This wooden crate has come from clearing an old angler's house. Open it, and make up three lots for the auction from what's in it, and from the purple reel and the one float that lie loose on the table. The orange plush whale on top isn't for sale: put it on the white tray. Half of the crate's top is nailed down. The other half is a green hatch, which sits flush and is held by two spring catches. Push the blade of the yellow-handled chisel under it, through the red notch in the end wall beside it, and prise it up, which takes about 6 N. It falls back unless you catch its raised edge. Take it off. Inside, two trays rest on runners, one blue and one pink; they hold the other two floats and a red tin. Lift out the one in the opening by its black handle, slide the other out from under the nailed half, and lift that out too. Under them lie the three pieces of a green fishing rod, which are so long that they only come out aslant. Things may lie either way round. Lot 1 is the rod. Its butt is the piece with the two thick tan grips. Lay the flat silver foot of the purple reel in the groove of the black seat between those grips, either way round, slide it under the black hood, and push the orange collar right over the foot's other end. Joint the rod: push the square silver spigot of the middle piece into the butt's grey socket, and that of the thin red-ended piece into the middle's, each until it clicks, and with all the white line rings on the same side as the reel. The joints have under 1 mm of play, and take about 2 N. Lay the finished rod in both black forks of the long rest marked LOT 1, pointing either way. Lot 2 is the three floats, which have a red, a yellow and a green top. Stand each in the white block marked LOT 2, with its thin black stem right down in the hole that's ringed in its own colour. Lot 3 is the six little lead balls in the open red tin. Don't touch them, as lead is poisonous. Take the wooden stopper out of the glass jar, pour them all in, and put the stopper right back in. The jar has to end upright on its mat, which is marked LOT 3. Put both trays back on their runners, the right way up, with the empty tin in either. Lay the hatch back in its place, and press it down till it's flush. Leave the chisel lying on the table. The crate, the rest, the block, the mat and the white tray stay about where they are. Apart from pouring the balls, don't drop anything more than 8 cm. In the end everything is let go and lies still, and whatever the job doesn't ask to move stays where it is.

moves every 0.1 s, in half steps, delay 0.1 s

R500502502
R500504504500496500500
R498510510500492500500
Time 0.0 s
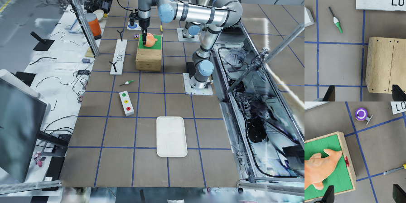C561 R503668592499600496529504596084 L491660464497600502496498600085

R496518516500488500500
R497526524500482502500
R495534530502476502500
R495542538502470502500
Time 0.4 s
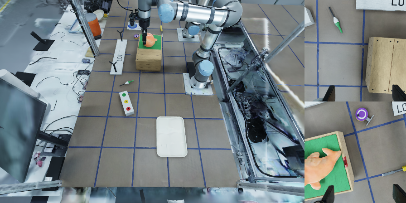C561 R503670594499600496524504597084 L491660464497600502496498600085

R497548544502464502500
R497556552502460502500
R499562556502456502500
R502568562502452502500
